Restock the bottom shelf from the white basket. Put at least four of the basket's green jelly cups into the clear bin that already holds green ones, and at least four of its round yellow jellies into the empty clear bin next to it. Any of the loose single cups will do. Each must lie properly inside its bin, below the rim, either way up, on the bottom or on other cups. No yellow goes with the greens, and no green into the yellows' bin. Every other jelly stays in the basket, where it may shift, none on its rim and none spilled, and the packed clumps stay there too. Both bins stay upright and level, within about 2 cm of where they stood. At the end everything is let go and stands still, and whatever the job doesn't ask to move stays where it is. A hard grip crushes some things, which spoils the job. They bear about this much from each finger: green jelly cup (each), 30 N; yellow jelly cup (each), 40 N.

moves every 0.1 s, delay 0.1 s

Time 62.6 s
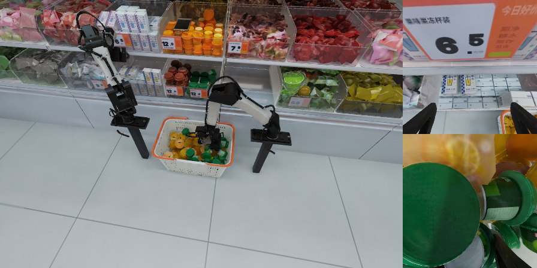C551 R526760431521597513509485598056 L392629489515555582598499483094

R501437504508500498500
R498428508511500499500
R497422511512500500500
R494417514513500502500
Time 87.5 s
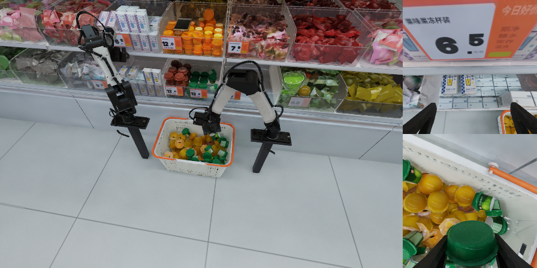C551 R513731441500591542598490520058 L392629489515555582598499483094

R510431511506475481500
R510432512506475481500
R510432511506475481500
R511433512506475481500
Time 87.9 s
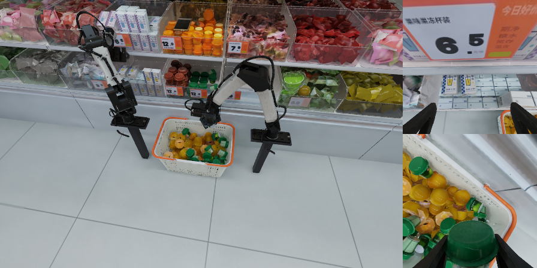C551 R511712442502590545586476545058 L392629489515555582598499483094

R512433513506475481500
R512432514507476482500
R512432513507476482500
R512432513506476482500
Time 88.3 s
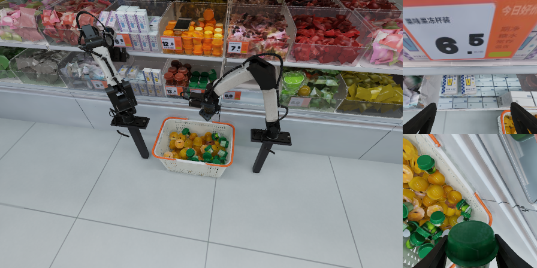C551 R511696445503588547568464564058 L392629489515555582598499483094

R513432513506476482500
R513432513506476482500
R513432513506476482500
R511439512506478483500
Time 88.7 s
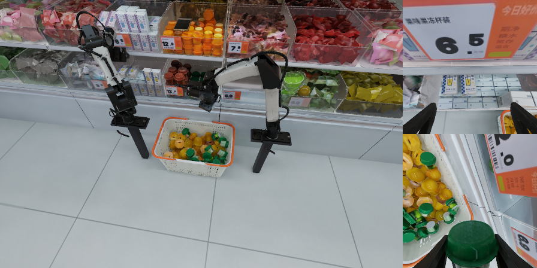C551 R510680448504587549546455577058 L392629489515555582598499483094

R510446512505480483500
R509458511505484484500
R508468510504487484500
R507479508504491487500
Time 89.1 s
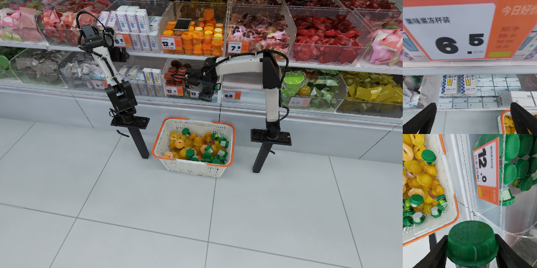C551 R508666451503586551526450583058 L392629489515555582598499483094

R506485507504494490500
R505488505503497495500
R502488503503499499500
R500491502502500502500
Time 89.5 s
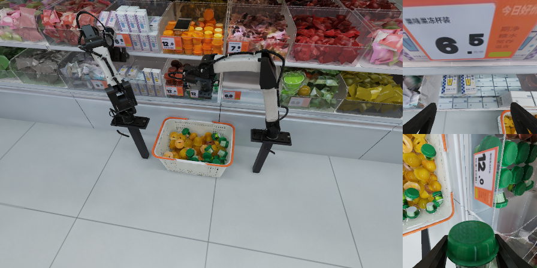C551 R507664451505586551517449584058 L392629489515555582598499483094

R500493501
R501493501
R501493501
R501493501
R501493501
R501493501
R501493501
R501493501
R501493501
R501493501
R501494501
R501495501
